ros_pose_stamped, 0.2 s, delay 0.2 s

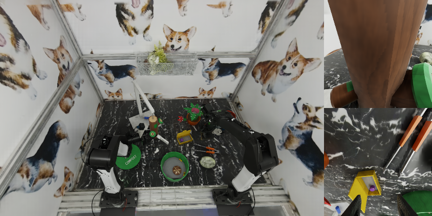R 316 -185 108, 9 17 -98, -99 -7 -11, 51. L 336 118 134, 36 -93 -7, -93 -36 0, 50. Camera -129 70 893, 66 -1 -75, -2 -100 -1
right_pose: {position: {x: 0.3163, y: -0.1855, z: 0.1084}, orientation: {x: -0.732, y: 0.674, z: 0.021, w: 0.094}}
right_gripper: {position: 0.0514}
left_pose: {position: {x: 0.3359, y: 0.1184, z: 0.1341}, orientation: {x: 0.603, y: -0.413, z: 0.561, w: 0.387}}
left_gripper: {position: 0.0502}

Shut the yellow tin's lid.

right_pose: {position: {x: 0.3410, y: -0.1573, z: 0.1185}, orientation: {x: -0.785, y: 0.616, z: -0.046, w: 0.043}}
right_gripper: {position: 0.0525}
left_pose: {position: {x: 0.3359, y: 0.1185, z: 0.1341}, orientation: {x: 0.604, y: -0.413, z: 0.562, w: 0.387}}
left_gripper: {position: 0.0394}
